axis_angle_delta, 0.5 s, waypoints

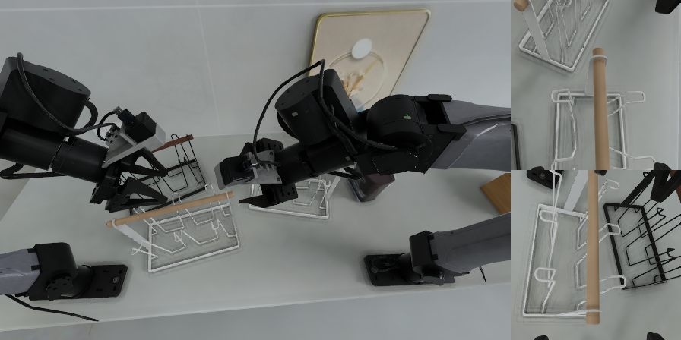R 115 4 252, 10 77 -63, 88 23 41, 59. L 121 154 250, 6 -70 -71, -96 -23 14, 67. Camera -87 -14 568, 59 -2 -81, -4 -100 0

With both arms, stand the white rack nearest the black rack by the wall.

right position: 2.0 4.1 -7.5; rotation: -0.79 0.59 0.14 0.8; gripper: 6.0
left position: -1.1 -2.6 -7.6; rotation: -0.26 -0.52 0.81 2.2; gripper: 6.6
